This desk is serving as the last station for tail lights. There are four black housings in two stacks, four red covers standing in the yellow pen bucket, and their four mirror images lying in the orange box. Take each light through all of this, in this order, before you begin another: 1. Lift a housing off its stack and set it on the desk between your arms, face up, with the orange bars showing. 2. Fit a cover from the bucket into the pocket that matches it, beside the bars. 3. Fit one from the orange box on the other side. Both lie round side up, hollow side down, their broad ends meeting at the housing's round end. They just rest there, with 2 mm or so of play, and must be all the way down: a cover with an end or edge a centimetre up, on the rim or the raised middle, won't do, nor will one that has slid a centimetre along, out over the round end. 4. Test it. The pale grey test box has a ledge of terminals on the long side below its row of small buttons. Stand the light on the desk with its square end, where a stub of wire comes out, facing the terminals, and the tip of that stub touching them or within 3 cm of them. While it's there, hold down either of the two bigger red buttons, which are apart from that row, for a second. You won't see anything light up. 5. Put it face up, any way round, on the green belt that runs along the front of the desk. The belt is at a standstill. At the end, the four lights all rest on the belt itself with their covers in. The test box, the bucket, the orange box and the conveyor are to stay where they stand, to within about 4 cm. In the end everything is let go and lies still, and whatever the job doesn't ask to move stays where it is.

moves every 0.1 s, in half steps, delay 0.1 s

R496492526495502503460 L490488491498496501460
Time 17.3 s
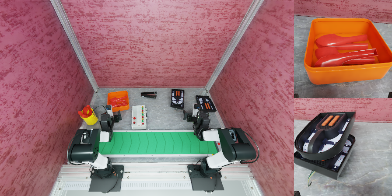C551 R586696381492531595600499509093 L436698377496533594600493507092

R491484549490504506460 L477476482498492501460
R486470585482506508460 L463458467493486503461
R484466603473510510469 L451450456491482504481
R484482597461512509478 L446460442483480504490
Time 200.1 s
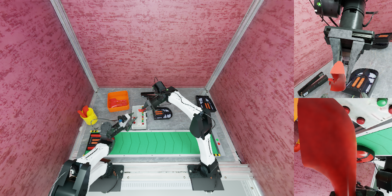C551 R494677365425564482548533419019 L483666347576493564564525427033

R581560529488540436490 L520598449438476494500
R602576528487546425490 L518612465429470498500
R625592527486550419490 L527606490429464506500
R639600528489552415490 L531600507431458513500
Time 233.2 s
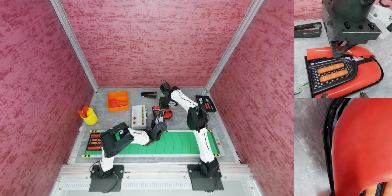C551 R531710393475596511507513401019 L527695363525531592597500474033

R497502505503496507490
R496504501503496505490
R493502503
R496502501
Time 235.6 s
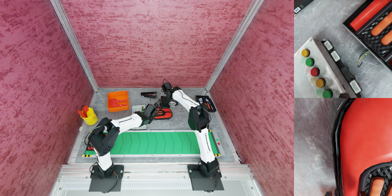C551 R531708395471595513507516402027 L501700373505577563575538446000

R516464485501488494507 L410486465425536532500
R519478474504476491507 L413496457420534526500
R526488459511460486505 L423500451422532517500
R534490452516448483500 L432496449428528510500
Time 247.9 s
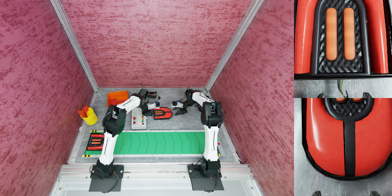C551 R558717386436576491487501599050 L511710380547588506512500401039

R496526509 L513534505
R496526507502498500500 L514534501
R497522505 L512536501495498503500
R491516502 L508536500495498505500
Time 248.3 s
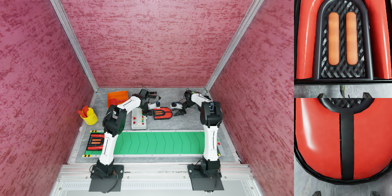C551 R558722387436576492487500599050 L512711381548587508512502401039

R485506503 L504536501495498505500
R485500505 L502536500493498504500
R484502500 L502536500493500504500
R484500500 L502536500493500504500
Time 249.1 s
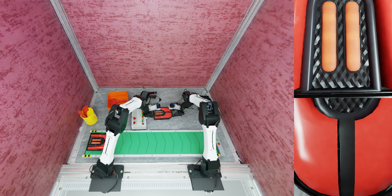C551 R555723387436576491486500599050 L513716381546589505512499401039

R496498501
R496498501 L497502497
L497502497
hold
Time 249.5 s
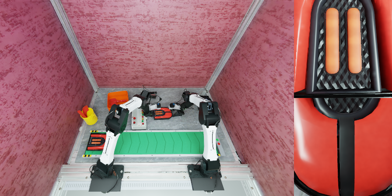C551 R555723387436576492487500599050 L513715381546589505512500401039

hold
R490494498 L506498499501500496500
R482492496501498502500 L515496499503502495500
R475486494501498506500 L524490502504504491500
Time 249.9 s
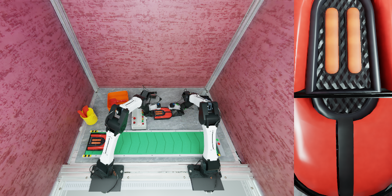C551 R554723387435576492487500599050 L513715381546589505512500401039

R467480492502496511500 L534484502505506487500
R463466491501494515500 L540472503508508483500
R455454490500494518500 L549458503509508479500
R455438490500494518500 L547442503509508479500
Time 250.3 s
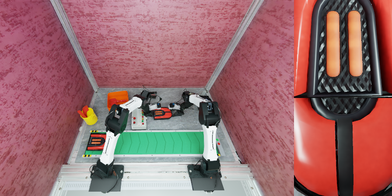C551 R554723387435576493488499599050 L513715381546588506513500401039

R458422488500494518500 L547426503509508479500
R458394486500494518500 L548400499509510479500
R460368488502494517500 L547376501511510478500
R462346487506494518500 L549358499513510478500
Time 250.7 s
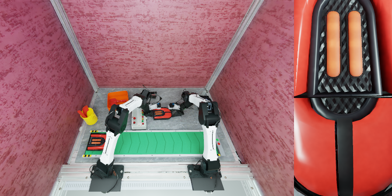C551 R554720386436576490488502599050 L513711380545589503513497401039

R462364487506494518500 L549376499516510477500
R461364481504494519500 L549374493516510477500
R462382477502494519500 L549388491514510477500
R463388475499494520500 L550392489513510478500
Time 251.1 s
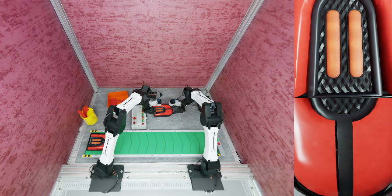C551 R554709386436576492487500599050 L512702380545589504513498401039

R462402477502496519500 L549406491514510477500
R461414481502494519500 L550420495514510477500
R462426485504494519500 L550430497516510477500
R462432487504494519500 L551434500516510477500
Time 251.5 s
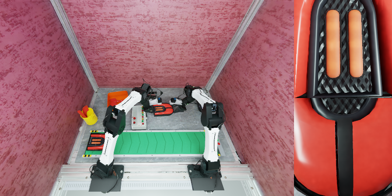C551 R553704385436576491487501599050 L512697379545589503513497401039

R462434487504496519500 L551436502516510477500
R462434489504496519500 L551436502516510477500
R463438489504496519500 L551438504516510477500
R463444491504494519500 L550444506516510477500
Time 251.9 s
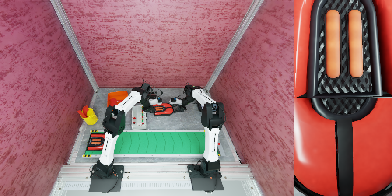C551 R553703384436576491487501599050 L512696379545589503513497401039

R463448491504494519500 L550448506516510477500
R463448491504496519500 L550448506516510477500
R463448491504496519500 L550448506516510477500
R463448491502496519500 L550448506516510477500
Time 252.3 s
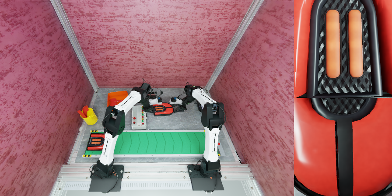C551 R553702384436576491487501599050 L512695379545589503513497401039

R470450479504496519500 L555448492516510477500
R477450466504498519500 L558450479516510477500
R484452445502500519500 L565450460514512477500
R490456436504500519500 L571454453516512477500
R496460429504502519500 L576458448516514477500
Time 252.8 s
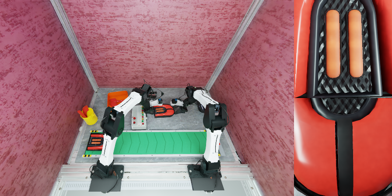C551 R555701377436576491488502599050 L514694372545589501512496401039

R499464426506502520500 L577460444518514475500
R501466424506502520500 L577462442518512475500
R501466426508502520500 L577462442519512474500
R502468429510502519500 L577460444519512474500
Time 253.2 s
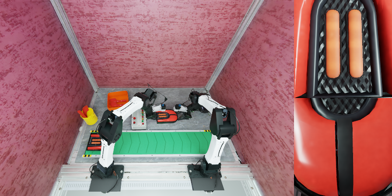C551 R559701363436576492492504600050 L518693359545590500509495401039

R502470429510502519500 L579462444519512474500
R504470429510502519500 L579462442517512473500
R504472429508502518500 L579462442517510473500
R505474427508504518500 L580464441515510473500
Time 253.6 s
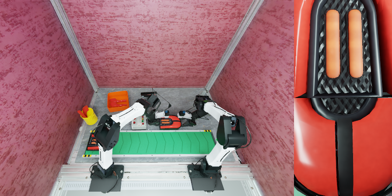C551 R563700351435576494494503600050 L522693349544590499506496400039

R505478425506504518500 L580466441515510473500
R507478426506504518500 L582466439513510470500
R507478426506504518500 L582464439513510470500
R505480425504504517500 L582464441512510468500
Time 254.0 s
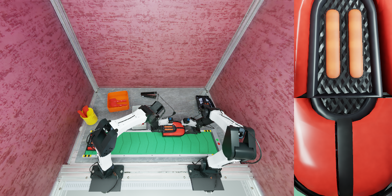C551 R567701338435576497497502600050 L526693337544590499503498400039

R505480425502504519500 L580464441511510470500
R500492436502504519500 L578474448510508467500
R499502444500504518500 L576484456510508467500
R492514463500502518500 L569496475508508467500
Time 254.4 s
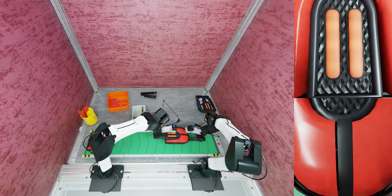C551 R571702326435576500500500600050 L530694326544590499501499400039

R489520479500502516500 L566502491510506467500
R485520494502502517500 L565500505510506467500
R484522500502502517500 L563500511512506468500
R483516504502502517500 L564494515512506468500
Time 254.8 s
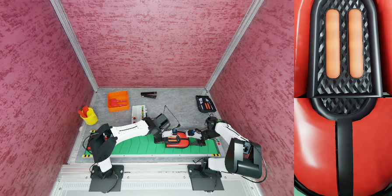C551 R572707322435576499500501600050 L530700322544590498501498400039

R483512502502502517500 L562496515511506470500
R487504501501502515500 L555496513508506473500
R489500502499502512500 L546500513507504479500
R498502501500502508500 L533504510506504485500
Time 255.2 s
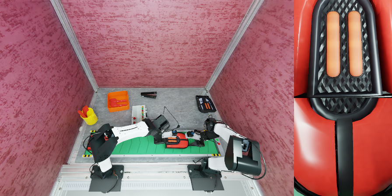C551 R572711322435576500500500600050 L531702322545589499501499400039

R504504501500500502500 L519510508504502493500
R508504502 L509510506503502495500
R514502501498502500500 L501512506502500499500
R522492501 L501508506
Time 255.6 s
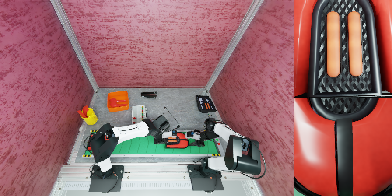C551 R572712323436576500499499600050 L531703322545589499501499400039

R527480500 L501504506
R533454499 L501506506
R534432496 L501506506
R531426491 L511506505
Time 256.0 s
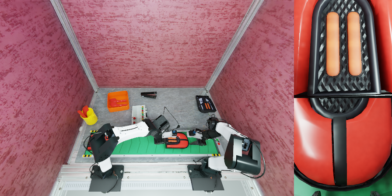C551 R575708324435576502500497600050 L531703322546589500501499400039

R527428482494498499500 L523504505
R534448496481508494472 L546504507
R544462514471520491472 L565502511
R567472546462538485485 L575502513
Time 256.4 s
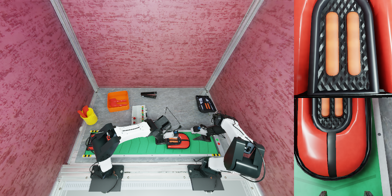C551 R579697327435576504501496600030 L535703322545589499500499400039

R587478566453552481500 L574504515
R605480578450562478500 L572506517
R612484582448566476500 L570508518
R615490580451570474500 L570508518
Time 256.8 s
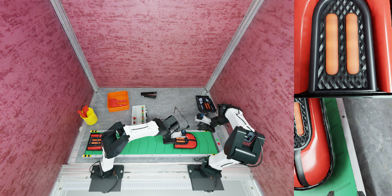C551 R590692342442581507524509597023 L547702322546589498499499400039

R618494577451570474500 L570510518
R620500575454574475500 L570512518
R626504575458576476500 L568516518502496500500
R627508573463578475500 L566516517
